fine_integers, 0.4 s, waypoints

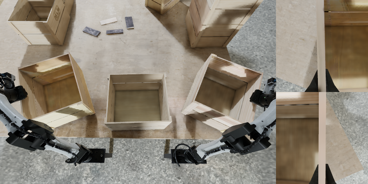R 293 -631 235, 42 -16 -89, -44 -90 -5, 8. L 309 633 238, 46 14 -88, 37 -93 5, 8. Camera 3 2 952, 41 0 -91, 1 -100 0
29306,-63132,23481,29204,-6946,7128,800,30929,63342,23816,-29439,-5821,-7555,803

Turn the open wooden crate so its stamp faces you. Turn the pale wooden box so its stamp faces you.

29028,-58771,28438,28482,-9246,9207,0,30137,59611,28597,-28843,-8185,-9597,0
